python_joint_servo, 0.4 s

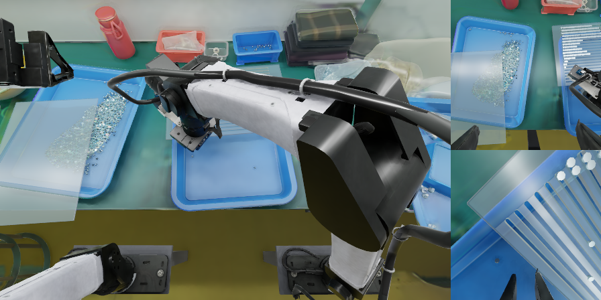R joints 46 118 90 -53 3 -8, 302 75 52, 15 10 -98, 81 -58 6, 16. L joints 14 77 100 -84 7 11, 276 276 311, 49 0 -87, 1 -100 1, 92. Camera 50 1 552, 40 0 -91, 0 -100 0
right.servo_j([0.799, 2.055, 1.575, -0.923, 0.049, -0.148])
right.gripper.move(0.016)
left.servo_j([0.236, 1.348, 1.737, -1.470, 0.128, 0.197])
left.gripper.move(0.092)

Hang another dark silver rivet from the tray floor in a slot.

right.servo_j([0.855, 2.009, 1.569, -0.943, -0.006, -0.101])
right.gripper.move(0.015)
